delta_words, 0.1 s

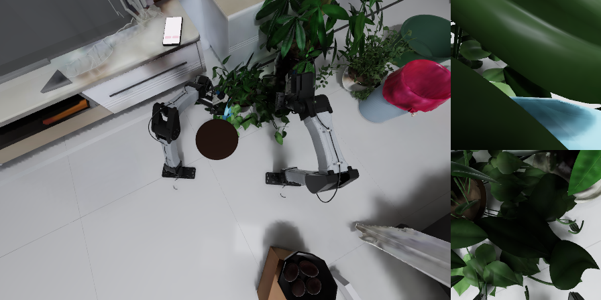R 246 609 408, -2 77 64, 100 0 4, 57. L -12 727 420, 88 36 -30, -30 -7 -95, 42. Camera 882, -4 97 26, 100 4 0

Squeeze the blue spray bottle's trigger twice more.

R right 0 open 1 L right 4 away 5 tipaway 2 cw 2 tipright 3 close 40
